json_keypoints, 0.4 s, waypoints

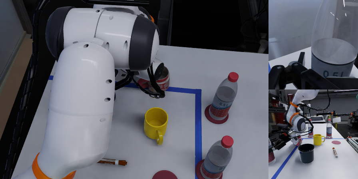R 704 127 103, 53 81 -24, 83 -55 -1, 88. Camera -124 -132 938, 60 6 -80, 10 -99 0
{"arm": {"points": [639.9, 29.4, 131.7, 659.0, 156.4, 103.5, 748.9, 97.2, 102.9]}}

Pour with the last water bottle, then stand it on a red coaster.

{"arm": {"points": [640.9, 28.8, 132.8, 675.8, 145.0, 104.5, 732.5, 108.4, 104.1]}}
